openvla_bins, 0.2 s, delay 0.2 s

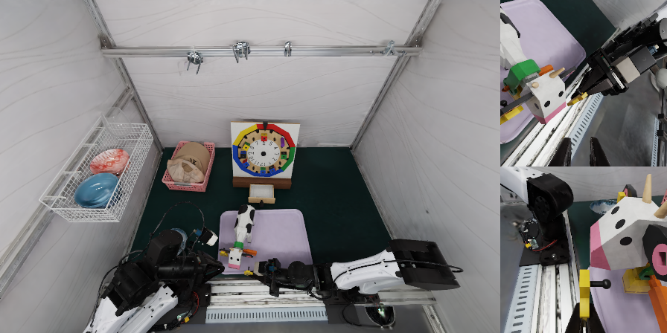R 7 367 684, -93 10 36, 16 -76 63, 5. L -92 302 606, 83 24 50, 47 16 -87, 14. Camera 881, 0 -64 -77

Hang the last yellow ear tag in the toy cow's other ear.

128 128 128 129 128 128 0 128 128 128 128 128 128 39
